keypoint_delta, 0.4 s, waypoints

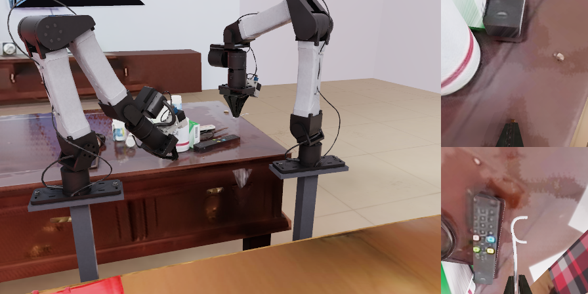R 51 314 1183, 0 100 -1, 76 -1 -65, 6. L -135 410 1053, 48 72 51, 73 1 -69, 2. Camera 424, 0 34 94, 100 0 0

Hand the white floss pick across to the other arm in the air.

R501485495495500500488502508 L501480501516500484494503504
